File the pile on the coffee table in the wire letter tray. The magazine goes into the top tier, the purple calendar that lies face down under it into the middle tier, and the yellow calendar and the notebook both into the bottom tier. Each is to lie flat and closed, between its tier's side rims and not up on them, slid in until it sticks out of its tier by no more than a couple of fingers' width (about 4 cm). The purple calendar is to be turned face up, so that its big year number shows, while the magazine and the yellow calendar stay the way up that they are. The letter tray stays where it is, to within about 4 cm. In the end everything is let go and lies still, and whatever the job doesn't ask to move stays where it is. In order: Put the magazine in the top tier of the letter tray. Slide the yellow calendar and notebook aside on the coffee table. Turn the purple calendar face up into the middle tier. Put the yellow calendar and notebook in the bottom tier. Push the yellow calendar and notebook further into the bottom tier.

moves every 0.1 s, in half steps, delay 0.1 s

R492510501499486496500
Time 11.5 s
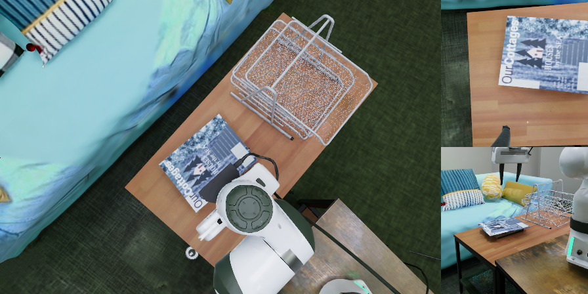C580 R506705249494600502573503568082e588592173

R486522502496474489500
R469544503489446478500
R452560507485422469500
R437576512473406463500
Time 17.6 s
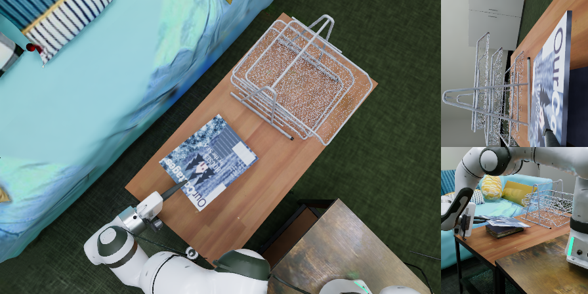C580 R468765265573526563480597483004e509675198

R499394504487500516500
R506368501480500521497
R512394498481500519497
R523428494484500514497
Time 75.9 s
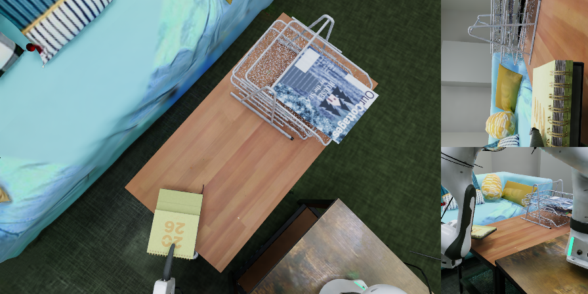C580 R461766213513516598497599484029e510653164

R500506502
R498506500
R498506500
R498506500
R498506500
R496506499
R496506499
R496504499
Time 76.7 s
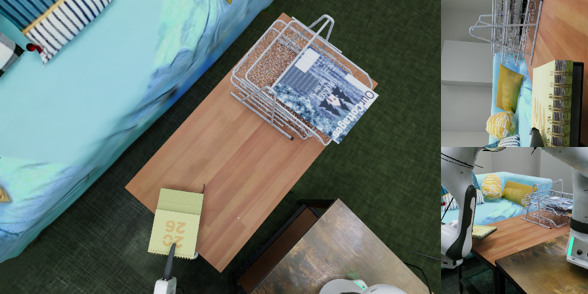C580 R461766214513516598498599485029e510653164

R496504499
hold
hold
hold
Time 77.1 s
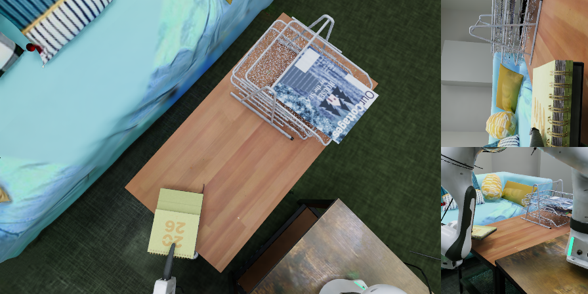C580 R461766213513515598498599485029e510654164

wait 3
R507488521493508505490
R511476544486516510490
R524452591472536524490
R536430631457550538490
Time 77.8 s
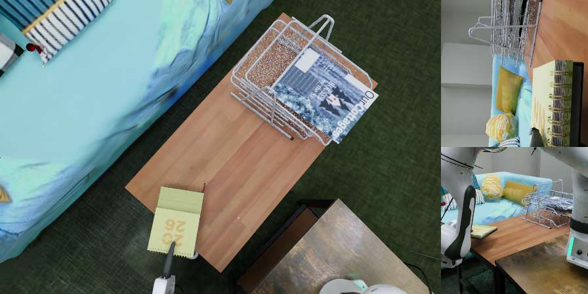C580 R461765217518517597496598483029e511650169

R547412662445562554490
R561396676441570565490
R578390669443574576490
R587392654447576581490
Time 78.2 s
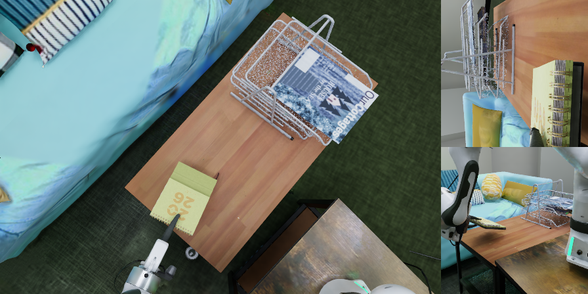C580 R465755240539543582468589468029e517637184

R594398633453578588490
R595404617457580590490
R599410603461584593490
R600412595462588595490
